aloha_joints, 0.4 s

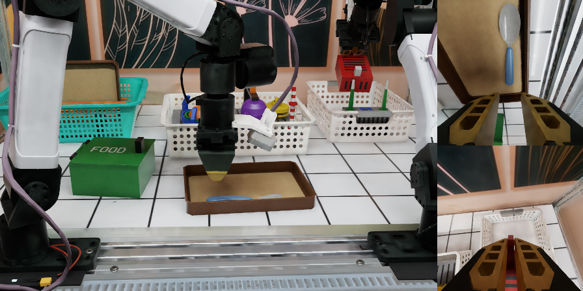R joints -2 136 135 -46 2 3, 621 -345 187, 69 -7 -72, -11 -99 -1, 9. L joints -61 103 74 -61 0 32, 154 23 68, 0 0 -100, -100 6 0, 29. Camera -572 51 403, 93 -4 -37, -4 -100 0
[-1.069, 1.791, 1.286, -1.064, 0.000, 0.551, 0.32, -0.037, 2.368, 2.364, -0.799, 0.031, 0.052, 0.10]

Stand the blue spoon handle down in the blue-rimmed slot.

[-1.069, 1.791, 1.285, -1.064, 0.000, 0.551, 0.32, -0.051, 2.515, 2.478, -0.777, -0.052, -0.056, 0.00]
